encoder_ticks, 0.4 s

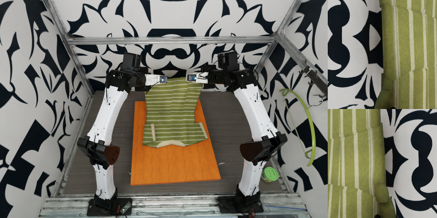R joints 17 113 137 -59 -17 -79, 478 -104 381, 66 52 -55, 64 1 77, 11. L joints -20 113 139 -63 8 77, 471 114 374, 69 -39 -61, -66 0 -75, 11. Camera -125 68 897, 62 -2 -78, -2 -100 1
2243,3332,3609,1373,1852,1144,11,1821,3329,3624,1328,2139,2930,11

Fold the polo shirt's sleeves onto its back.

2237,3376,3639,1350,1844,1146,0,1840,3362,3640,1327,2169,2941,0
